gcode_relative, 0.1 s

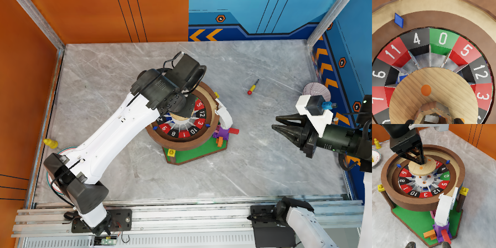R 221 -215 336, 48 75 -45, 84 -54 -2, 20. L 332 27 223, 33 -14 -93, -36 -93 1, 31. Camera 33 21 837, 36 -1 -93, -3 -100 0

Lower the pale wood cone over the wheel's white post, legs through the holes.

T1 G91 G1 X0.0 Y0.0 Z0.0 A0.0 B0.0 C0.0 S20.2
T2 G91 G1 X-0.1 Y-0.3 Z-2.4 A0.3 B-0.2 C0.2 S26.3
